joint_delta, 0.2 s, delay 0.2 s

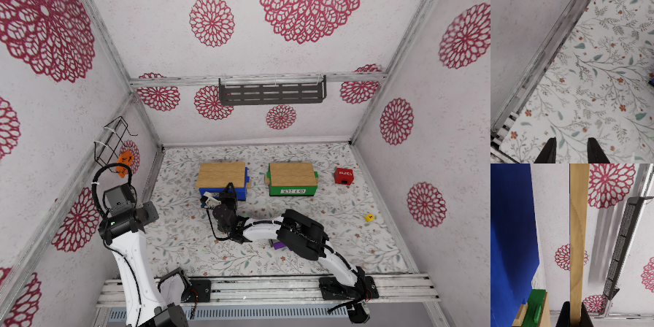R joints 66 134 87 42 71 -87, 366 129 157, 100 -8 -1, 1 3 100, 6. L joints 30 56 63 -63 0 -1, 208 422 228, 50 28 -82, 49 -87 1, 29. Camera -115 52 888, 64 1 -77, -2 -100 -3

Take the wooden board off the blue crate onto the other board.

R430325292563361488494 L500500500500500500499
